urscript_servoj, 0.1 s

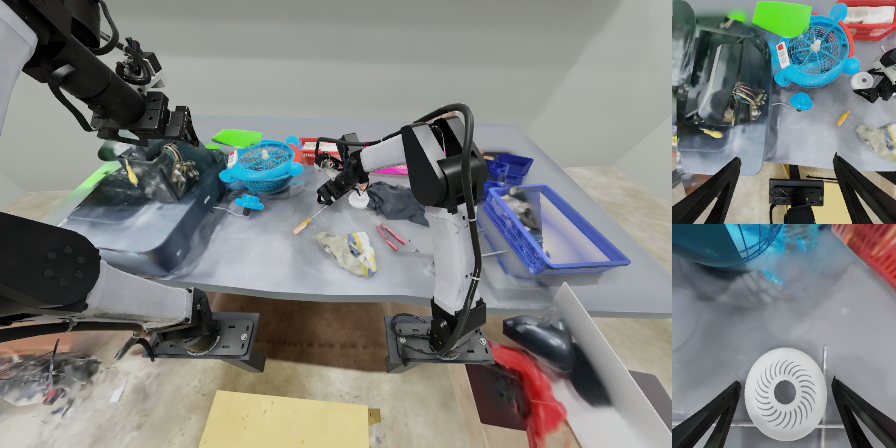R joints 25 126 85 -17 -15 -22, 458 3 15, 36 47 -81, 79 -62 -1, 92. L joints 13 78 100 -85 7 11, 276 307 307, 48 0 -88, 1 -100 1, 92. Camera -113 -16 542, 63 -1 -77, 1 -100 2
servoj([0.4343, 2.1964, 1.4858, -0.2995, -0.2669, -0.3876]) # right
rq_move(0) # right
servoj([0.2307, 1.3543, 1.7441, -1.4762, 0.1167, 0.1893]) # left
rq_move(0) # left

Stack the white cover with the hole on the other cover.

rq_move(11) # right
